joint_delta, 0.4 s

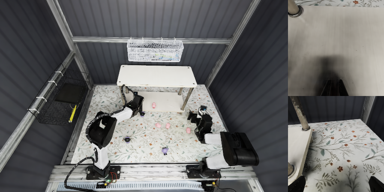R joints -2 85 16 50 6 2, 371 -340 96, 94 -15 -31, -16 -99 0, 94. L joints -30 108 69 -9 -19 -21, 449 117 78, 70 -2 -71, -2 -100 1, 12. Camera -118 70 885, 64 -1 -77, -1 -100 1

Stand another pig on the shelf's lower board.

L494465495462496496499
